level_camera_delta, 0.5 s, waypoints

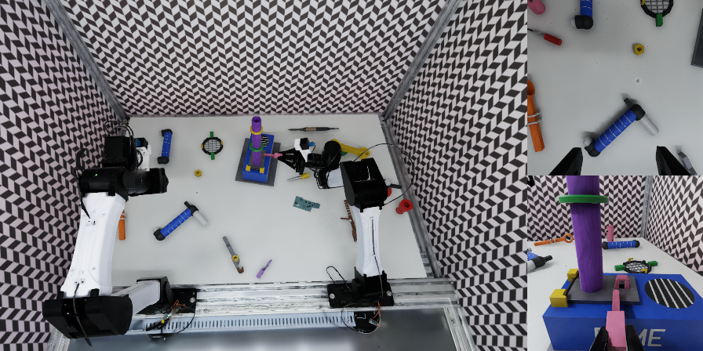R 82 856 566, -99 0 15, 15 -2 99, 13. L -299 707 374, 3 89 46, 99 -8 7, 59. Camera 943, 2 87 49, 100 -2 0

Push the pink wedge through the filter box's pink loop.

R494501508498502500487 L487492505501505508501
